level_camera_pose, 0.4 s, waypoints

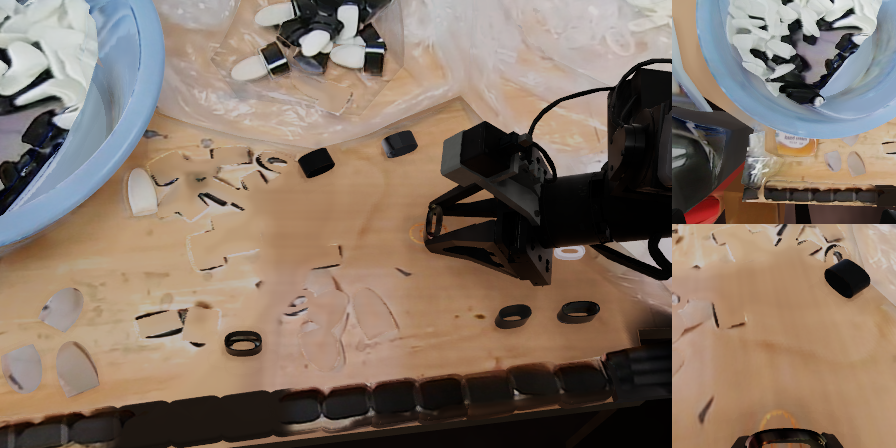R 120 685 350, -85 52 13, 16 2 99, 33. L -307 389 239, -7 90 44, 99 1 14, 92. Camera 699, 4 89 45, 100 -4 0
R530671338415552513516502599033 L423597310493590544599501514092

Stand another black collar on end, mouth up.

R530659340440575528541499591021
